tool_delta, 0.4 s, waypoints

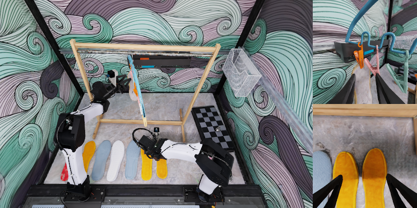R 2 819 367, 2 84 54, 100 -2 0, 91. L -180 562 692, 70 -18 69, 71 3 -70, 42. Camera 880, 0 76 65, 100 0 0

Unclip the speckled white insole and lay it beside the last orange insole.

R520490501501509501501 L513502489501501501501
